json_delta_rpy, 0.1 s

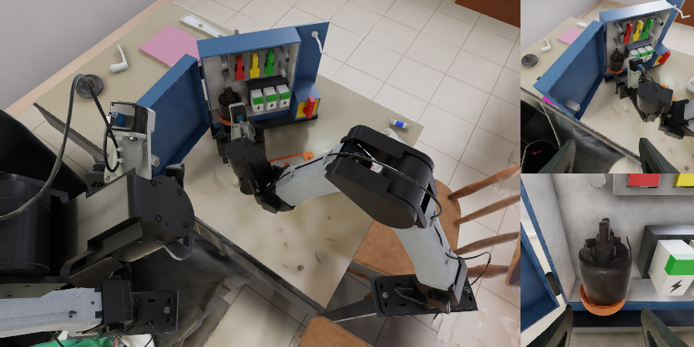R 402 70 75, 97 17 -18, 17 -99 1, 64. L 161 175 303, 81 -15 -57, -17 -98 1, 60. Camera -60 53 693, 46 -5 -88, -6 -100 2

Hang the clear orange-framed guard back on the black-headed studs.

{"right": {"position": {"x": -3.3, "y": -0.6, "z": 0.3}, "rotation": {"roll": -0.2, "pitch": 0.0, "yaw": 0.0}, "grip": 0.70}}
